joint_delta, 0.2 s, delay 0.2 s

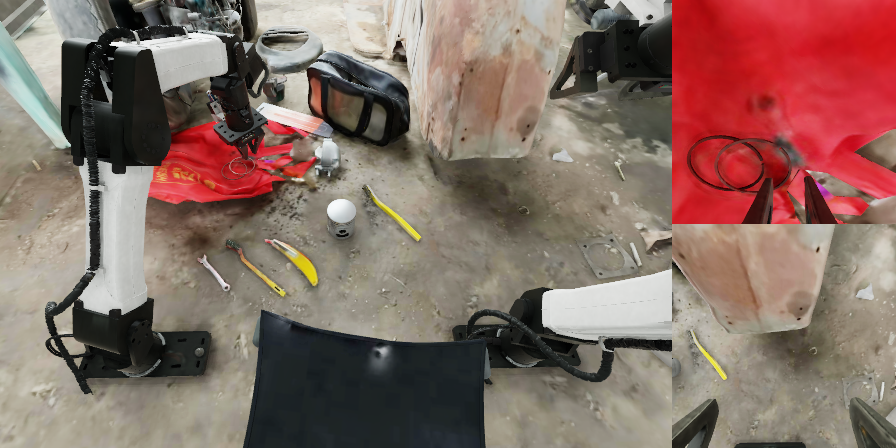R joints -14 77 99 -85 -6 -11, 272 -358 312, 47 0 -88, -2 -100 -1, 93. L joints -15 136 115 -68 -3 -60, 449 196 32, 3 4 -100, 71 -71 -1, 23. Camera -94 4 560, 53 -2 -84, -2 -100 1

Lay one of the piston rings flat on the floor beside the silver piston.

R500500500500500500501 L497506476535503482499
